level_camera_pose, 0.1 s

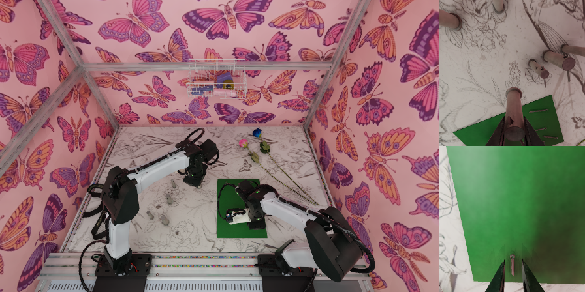R 134 853 280, 0 100 1, -7 -1 100, 18. L -100 764 425, -3 99 12, 38 -10 92, 19. Camera 882, 0 78 63, 100 1 0
R534713320500600501493499600018 L475691356497599512538490592019

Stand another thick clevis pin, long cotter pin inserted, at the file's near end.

R534713320501600500494500600018 L472700356490599504538500593000
